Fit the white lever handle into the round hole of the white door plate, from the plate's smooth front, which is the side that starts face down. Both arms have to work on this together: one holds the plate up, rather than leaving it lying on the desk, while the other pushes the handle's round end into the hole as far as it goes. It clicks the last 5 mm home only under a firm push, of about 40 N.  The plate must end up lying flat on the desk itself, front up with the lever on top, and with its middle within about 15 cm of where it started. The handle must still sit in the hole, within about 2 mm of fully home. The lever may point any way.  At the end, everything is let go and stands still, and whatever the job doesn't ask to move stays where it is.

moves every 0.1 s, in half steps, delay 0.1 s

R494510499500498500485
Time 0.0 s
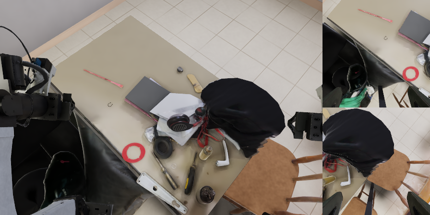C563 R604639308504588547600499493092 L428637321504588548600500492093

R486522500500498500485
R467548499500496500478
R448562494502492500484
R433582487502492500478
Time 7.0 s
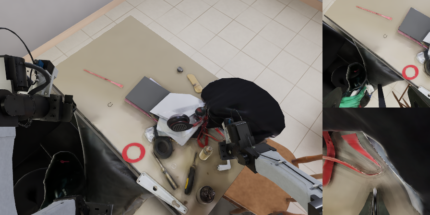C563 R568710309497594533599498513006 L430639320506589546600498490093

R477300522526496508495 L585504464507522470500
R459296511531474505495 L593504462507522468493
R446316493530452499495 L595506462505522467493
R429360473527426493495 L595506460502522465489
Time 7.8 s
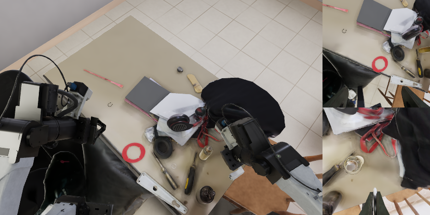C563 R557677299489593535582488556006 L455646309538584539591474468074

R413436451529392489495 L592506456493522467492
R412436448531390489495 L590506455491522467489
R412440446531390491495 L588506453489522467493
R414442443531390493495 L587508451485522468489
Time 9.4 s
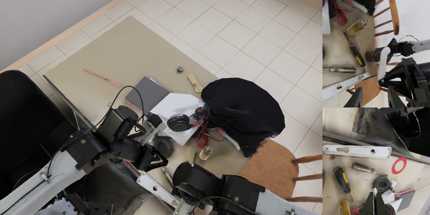C563 R513674268458590514417456533006 L506658286579561488547429447037

R459454472514460512495 L522500476489510492500
R468454477510474513495 L515496483491508493500
R472454480507482515495 L510496486493506495500
R477456484504488513495 L506496489495506495500
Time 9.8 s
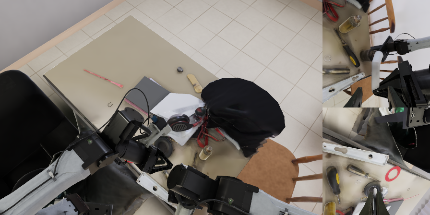C563 R510674266457589511412455518006 L508659284580558484544426449037

R477456485504490513495 L507494491495506495500
R477456485502490514495 L507494491495504497500
R477456485502490514495 L507494491497504496500
R484464486502492512495 L505494493
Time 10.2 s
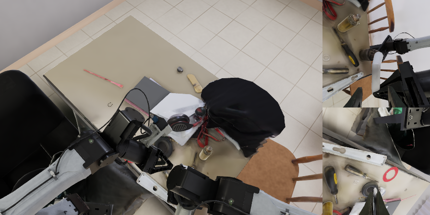C563 R509672266455589511413454515006 L509659283580558482543425450037

R492478489501496508495 L503494495
R497484494501498506495 L502496498
R500486498
R500486500
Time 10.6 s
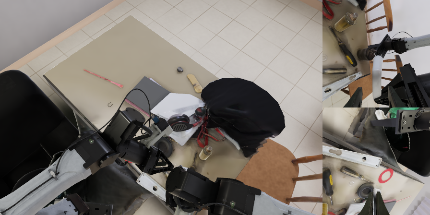C563 R507670264452587509414451513006 L509659283580557481542424450037

R500492500
hold
hold
hold
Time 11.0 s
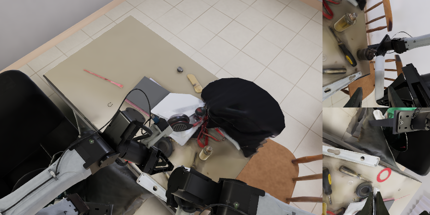C563 R507669264451586510414450512006 L509659283580557481542424450037

hold
L508502499500500498500
L516504499499502496500
L526514496495502497500
L534526494491502497500
L535532490490500500500
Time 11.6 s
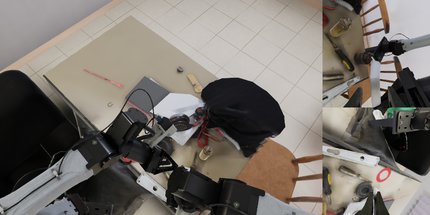C563 R507669264451586510415450512006 L513658283582553481537424447037

L535534488490500502500
L531532489490498504500
L525534494493496505500
L518532499495494507500
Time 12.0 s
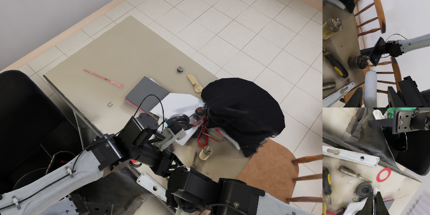C563 R507669264450586510415450512006 L520661281584550477533421448037

L514530502497494509500
L511524502497494509500
L507522505499494506500
L503516508499494504500
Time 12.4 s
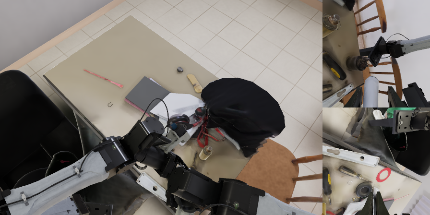C563 R507669264450586510415450512006 L523663280583551477534421450037

L499516506499496504500
L497518505499496506500
L497516505501496506500
L497516505501496506500
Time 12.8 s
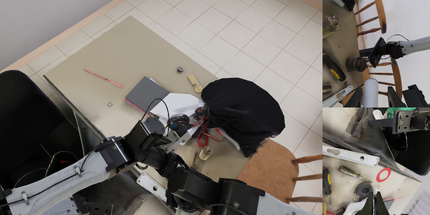C563 R507669264450586510415450512006 L523663280583551477535420450037

L499514504
L499510504
L498506502
hold
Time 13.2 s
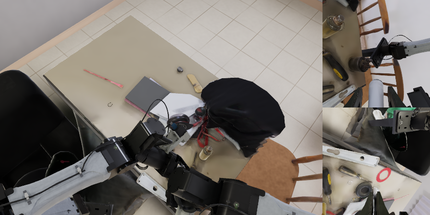C563 R507669264450586510415450512006 L523665281583552479537421450037

hold
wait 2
L498496498
L498494498
L498492498500502498464
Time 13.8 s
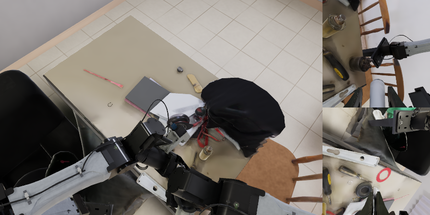C563 R507669264450586510415450512006 L523666280582553479538422451037

L500490500502502498464
L500490500502500498481
L500490500502500498481
L500490500502500498481
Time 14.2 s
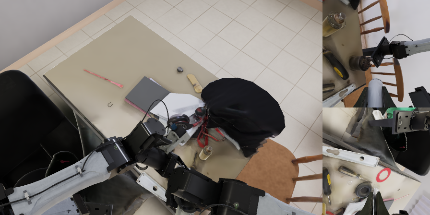C563 R507669264450586510415449512006 L522666280582553478538421451020

R502502502500500498523 L500490502
R502502502500500498523 L500490502
R500502502500500500516 L500490502
L502488502
L502490500
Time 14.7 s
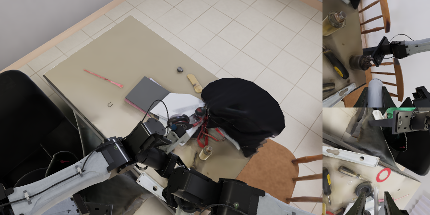C563 R507669264450586510415449512027 L522666280582553478538421451020

L502490500
R508488499 L502490502
R516476497 L500490502
R526460496493514497500 L495488509510500496490
R526444498486530498500 L489486518515498495490
R511456502475556498517 L472486541535496492490
R499482506467576495517 L456486566549494492490
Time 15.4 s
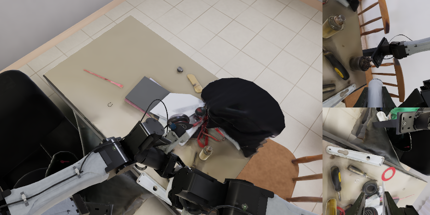C563 R512665262455589508413455520032 L522664281583553481537423448020

R484508511462592492521 L439492583566492493490
R476530512458598489513 L431502586572492496490
R470542515459602486506 L427508585577490502490
R468542517463604486500 L427504585582490505490
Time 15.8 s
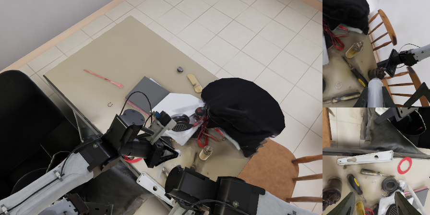C563 R512668263465593508427468561057 L513659294587550502536440428020

R463544520467606487500 L424504577583490511490
R459548523469608487500 L423504573584488517490
R458554525473608484500 L422506570583486523490
R456558526475608484500 L422506568581482527490
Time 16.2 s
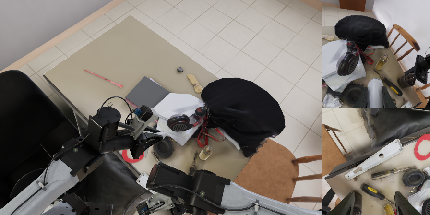C563 R507677266478597506464486592057 L501655306585543529542476413020

R456564526477608484500 L419508564578480530490
R460570527481608483500 L419510562576478532490
R465572524485598484500 L424512557568480531490
R471574521490590486500 L431514552561480528490
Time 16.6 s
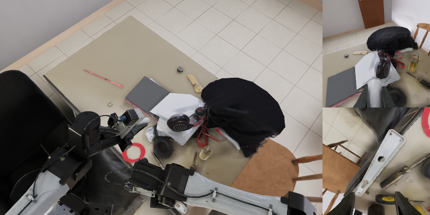C563 R502688268491600502512499599057 L489652316577533555552518416020

R475564520494576489500 L444518542547484527490
R473554521497564492500 L453522532536486524490
R477538520499548494500 L465522524525490518490
R479526520501536496500 L474522516516492514490
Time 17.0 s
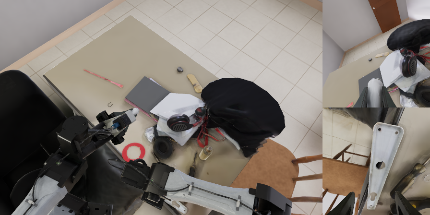C563 R500699268500600499545501589057 L481650322570522568555545429020

R481514517502524500500 L484524511508494509490
R483508517502516502500 L487522508503494508490
R485506517502512502500 L489522508499496506490
R486506516502508502500 L491522506497496505490
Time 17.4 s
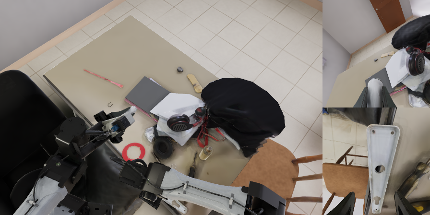C563 R499701269501600498553501585057 L480650323568520570554551433020

R486506516502508502500 L491522506496496503490
R486506516502506502500 L493522505496496503490
R490506514 L493522505
R495504509 L497514505
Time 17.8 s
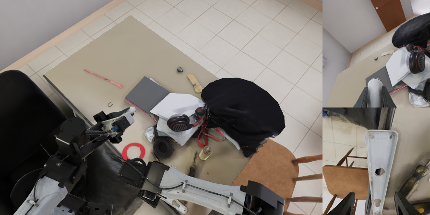C563 R498701270500600499555501583057 L479651323567521571554552433020

R497502507 L499508504
R499500504 L500506502
L500506502
L500506502
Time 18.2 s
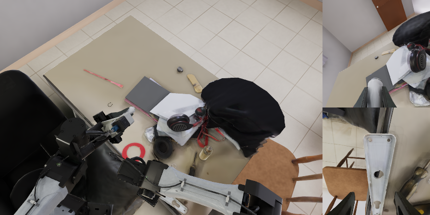C563 R498701270500600499556501583057 L478652323567522571554552434020

hold
hold
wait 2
R502518502500502500500
R505532505502504500500
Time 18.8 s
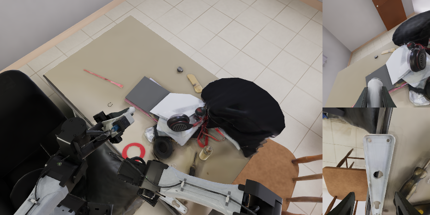C563 R497701271499600500556501583057 L478653324566522571554552434020

R512540502
R526548496496504490500
R527546492496502488500
R525540492496502490500
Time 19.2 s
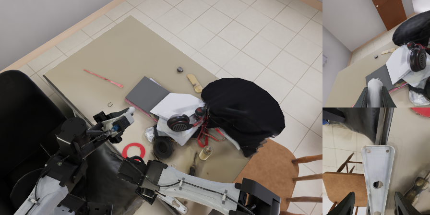C563 R495705273497600501557501582057 L478653324566522571554552434020

R523536490497500492500
R523534490497500492500
R523534490496500490500
R525536490496500490500
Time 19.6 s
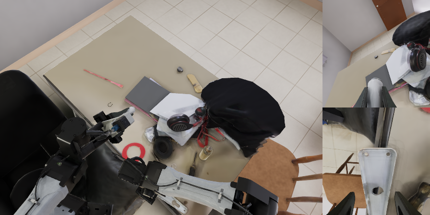C563 R495708273497600501558501582057 L478653324566522572554552434020

R523532490497500492500
R525526490497500492500
R523520490497500492500
R523518490497500492500
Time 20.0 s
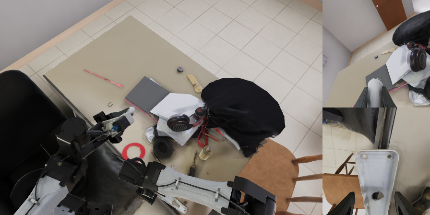C563 R495710273497600501558501582057 L478653324566522572554552434020

R523518490497500492500
R523518490497500492500
R517512493497500494500
R511506494
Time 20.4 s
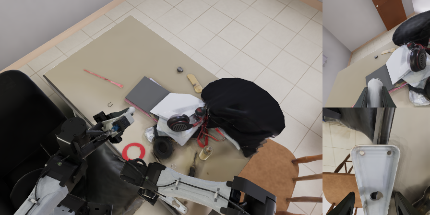C563 R497712272499600501558500582057 L478653324566522572554552434020

R511508494
R511508494
R512508496
R511508494
R511506494
R511508494
R511508494
R512506496
R511508494
R515508491497500494500
R520510489497500492500
R522512488497500492500
R522510488497500492500
R522510488497500492500
R520512489497500492500
R520512489497500492500
R520510489497500492500
R520510489497500492500
R520510489497500492500
R520512489497500492500
R518510489497500492500
R520510489497500492500
R518512489497500494500
R518512489497500494500
R520510489497500492500
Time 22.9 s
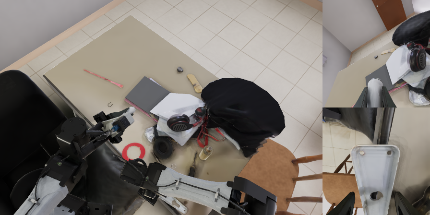C563 R497712272498600501558500582057 L478653324566522571554552434020

R522512488494500491500
R520512489495500493500
R513504492497500496500
R507496495
R509498494
R507498495
R507498495
R507498495
R507498495
hold
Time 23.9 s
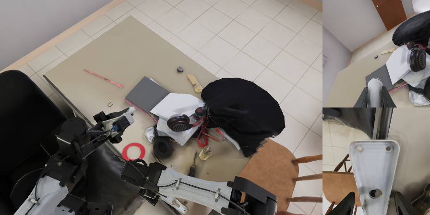C563 R498712272500600500558500582057 L478653324566522571554552434020

R498498498
hold
R498498498
R498498498
R498498498
R498498498
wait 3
R498498500500500502460
R498498500500500502460
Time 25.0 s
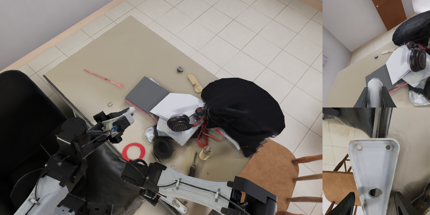C563 R498712272500600500558500582048 L478653324566522571554552434020

R498498500500500502463
R500498500500500502462
R500498500500500502462
R502484500
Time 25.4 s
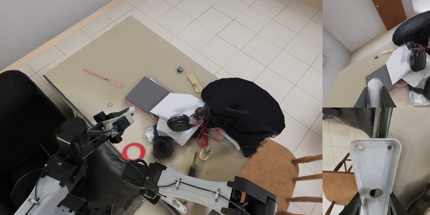C563 R498712272500600500558500582038 L478653324566522571554552434020

R502472500
R498432500
R494392503
R477348510507498515490
R464316514510498527490
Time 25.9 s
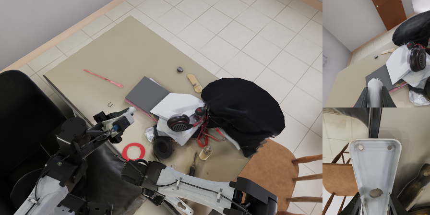C563 R503706270509600497558498582038 L478653324566522571554552434020

R472304513515494540490
R484310511518492548490
R503328506522486559490 L504500489502504500490
R513342504526480571490 L507500481504510499490
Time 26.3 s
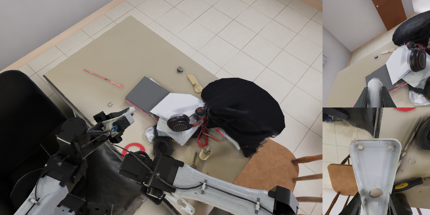C563 R500680271493600502557502582038 L478653324566522571554551434020

R528372499528476574490 L517500453512526498490
R539400494528472572490 L525494427522540496490
R545432489527470568490 L536492399528556495490
R546448484529470568490 L544496383530566495490
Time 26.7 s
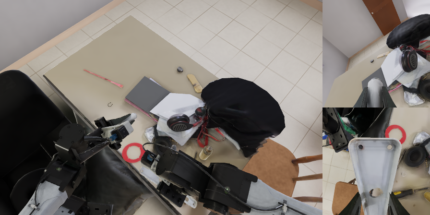C563 R504659272451586516547511587038 L480654317575517564547555431020

R547462480529468568490 L548498373532572495490
R547472478529468568490 L547502369532576495490
R549486476529466568490 L547502365530576497490
R546496470529466568490 L546504361530576497490
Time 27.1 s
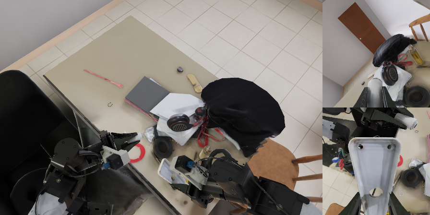C563 R512654273420555522534512593038 L486654300592505538526565429020

R541502465528464562490 L543502365530570497490
R534506460526464557490 L538504374526564498490
R520506462520466547490 L537504395520546499490
R512510464515470540490 L538502411514532498490
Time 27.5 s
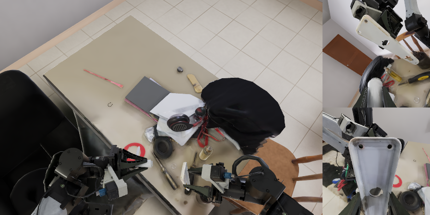C563 R519654273403517520521504598038 L494654281600501503502575433020

R489510469507476527490 L542500445510516498490
R472516478498482514490 L545502478
R468516489495490505490 L539502502502492500490
R474512490494494501490 L530502511500488500490
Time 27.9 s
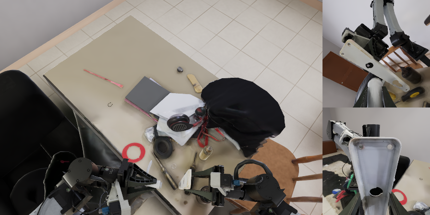C563 R517654270401499510510499599038 L500654269599499488493579439020

R487500492 L516496512500490500490
R493494497 L508494511500492500490
R496490501 L505494507
R498490500 L505492503
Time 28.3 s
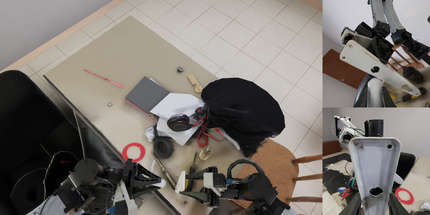C563 R515656269400501507507502600038 L503655270600500491495578438020

R498490500 L505492503
R498490500 L504492501
R498492500 L504492501
R498496500 L502492502
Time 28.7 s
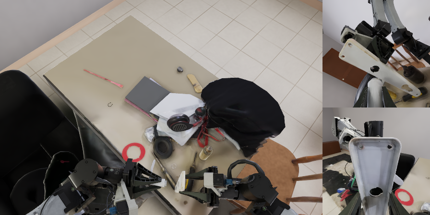C563 R515656269400500508508501600038 L503655270600500492495578438020

L502492502
L502492502
L502492500
L500494500
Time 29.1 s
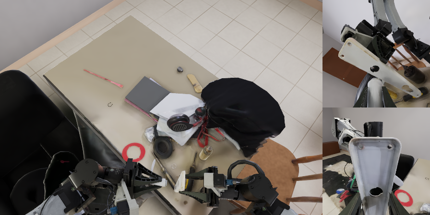C563 R515655269400499508508501600038 L503654270600500493496578438020

hold
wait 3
R498498498 L502500500
R494498499 L506500499
R492498501 L508502499
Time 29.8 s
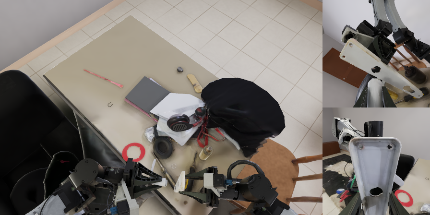C563 R514655269400499508508501600038 L503654270600500493496578438020

R490496504 L510500498
R490492504 L510498500
R490488504 L510498500
R490486504 L511496502
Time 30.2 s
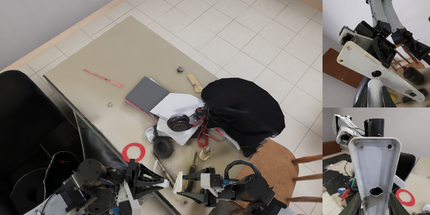C563 R513657269400501508508502600038 L505655270600501492494578438020

R491482506 L511496502
R489480506 L511496502
R489478506 L509496503
R487476506505500503490 L509494503
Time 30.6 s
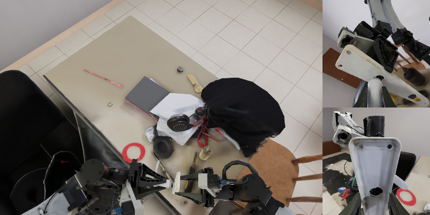C563 R512658269400502508508503600038 L506655270600501492494578438020

R487474508505502505490 L511494502
R487470508507502505490 L510494500
R487468508507502507490 L510496500
R485466507507500507490 L510498498
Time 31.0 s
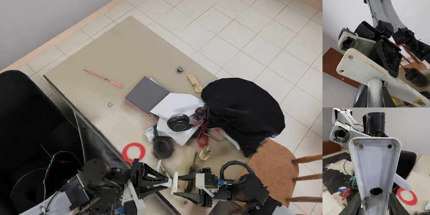C563 R511659269400502508508503600038 L507655270600500493495578438020

R483470505505500505490 L513500496
R483470505505498505490 L513502494
R484470503505498503490 L513504494
R484472501505496503490 L513506492
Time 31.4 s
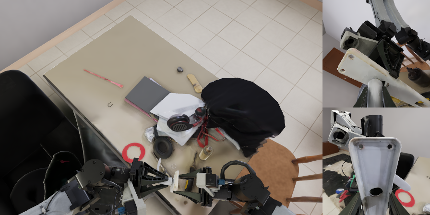C563 R511658270400501510510502599038 L508654271600499494497579439020

R484472499505496503490 L513506492
R484472499505496503490 L513506490
R484472499505496503490 L511506490
R484472499505496503490 L511506490
R483472497505496503490 L511506490
R483472497505496503490 L511506490
R483470497505496503490 L510506488
R483472497505496503490 L510506488
R483470497505496503490 L511506490
R483470497505494503490 L510506488
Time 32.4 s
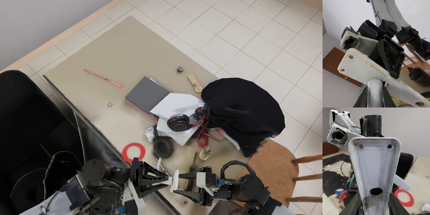C563 R511658270401501511511502599038 L508654271600499495498579439020

R491470495505494503490 L504506489
R497470496505494503490 L498506490
R503472495505494503490 L492506489
R508472497505496503490 L487504492
R508468497507496505490 L487504494
R512466498507496507490 L483500495
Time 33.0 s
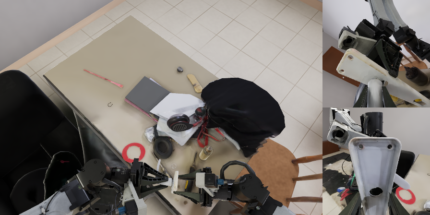C563 R511659269400503510510503599038 L507655271600501494496578438020

R516472499507496505490 L481504497
R514476500505498505490 L483504497
R510478498505496503490 L487508496
R506484499 L491512497
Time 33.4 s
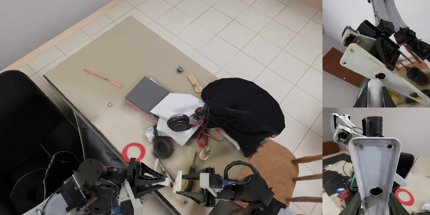C563 R513657269400501509509502600038 L505653271600500493496579438020

R504486499 L493512497
R504482499 L495512497
R504482499 L496514499
R504482499505498503490 L496514499
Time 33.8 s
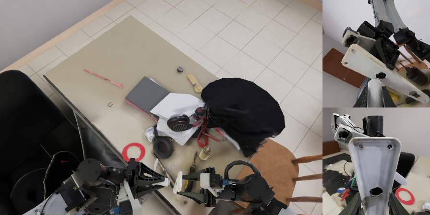C563 R513657269400501509509503600038 L505653270600500493496579439020

R500482500505498503490 L496514499
R498486502 L498512498
R498490502 L498508500
R500496502 L500504500
